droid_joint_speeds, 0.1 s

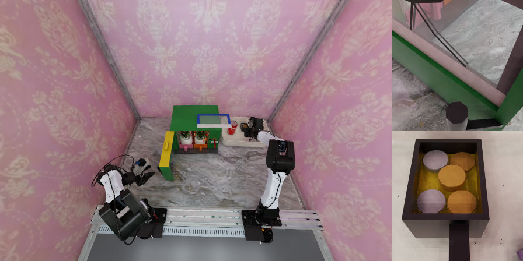R joints -4 124 87 -10 -2 -1, 563 -347 61, 67 -3 -74, -5 -100 0, 12. L joints 46 66 40 -72 59 100, 200 305 150, 56 -66 -51, -76 -65 1, 47. Camera -100 40 889, 63 2 -78, 2 -100 0

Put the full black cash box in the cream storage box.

[-0.01, -0.01, 0.00, 0.03, 0.00, -0.02, 0.65, 0.00, 0.00, 0.00, 0.00, 0.00, 0.00, 0.49]
